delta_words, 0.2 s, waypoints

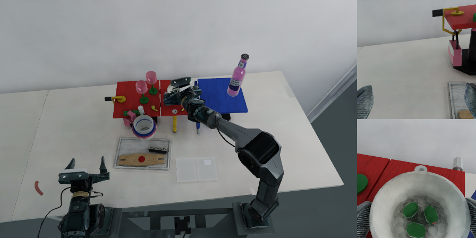R 6 701 598, -28 50 82, 94 -1 33, 99. L -328 742 289, -14 23 96, 99 11 12, 100. Camera 916, 1 84 54, 100 -1 0

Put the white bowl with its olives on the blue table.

R left 1 up 2 away 1 tipleft 1 open 1 L right 0
